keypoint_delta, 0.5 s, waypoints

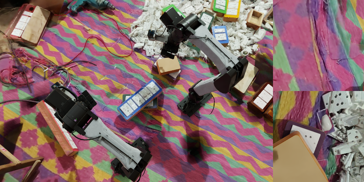R 147 853 504, -17 96 20, 27 -15 95, 95. L -237 775 191, -28 89 37, 77 -2 64, 95. Camera 1073, 0 95 31, 100 0 0

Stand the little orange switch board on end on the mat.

R469563465595508497475500497
